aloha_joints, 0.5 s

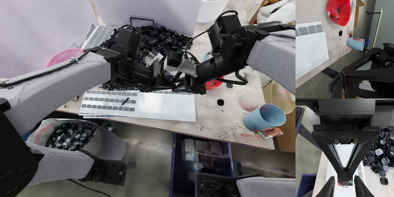R joints 16 94 77 -59 -42 -71, 295 -26 172, -2 70 -71, 100 2 -1, 34. L joints -18 91 62 -31 55 -36, 296 -7 168, 2 -86 -51, 3 -51 86, 5. Camera 56 5 553, 43 13 -90, 13 -99 -8
[-0.308, 1.585, 1.085, -0.533, 0.964, -0.635, 0.06, 0.276, 1.641, 1.340, -1.030, -0.733, -1.237, 0.37]

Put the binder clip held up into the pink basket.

[-0.089, 1.631, 1.297, -1.046, 0.900, -0.183, 0.00, 0.217, 1.732, 1.523, -1.230, -0.584, -0.848, 0.36]
